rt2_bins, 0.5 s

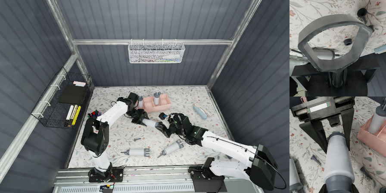R 236 -20 183, 46 71 -53, 83 -55 0, 31. L 282 55 147, -15 -67 -72, 88 -43 22, 43. Camera -127 74 900, 64 -1 -77, -2 -100 0

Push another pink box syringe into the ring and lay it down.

0 128 129 128 128 128 128 202 129 128 127 128 127 129 180
